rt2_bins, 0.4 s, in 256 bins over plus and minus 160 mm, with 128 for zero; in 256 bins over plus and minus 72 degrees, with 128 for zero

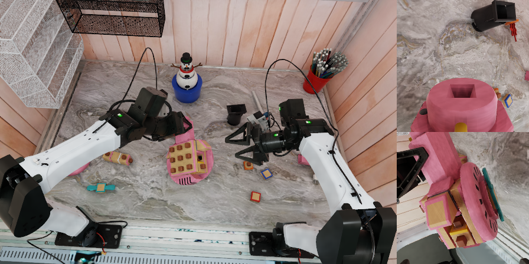R 234 -134 212, 4 88 -48, -15 -47 -87, 81. L 312 28 178, 39 -58 -72, -2 -78 62, 60. Camera -91 -30 853, 50 1 -86, 4 -100 2

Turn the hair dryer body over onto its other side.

0 134 112 123 112 122 132 28 137 117 103 162 142 134 125
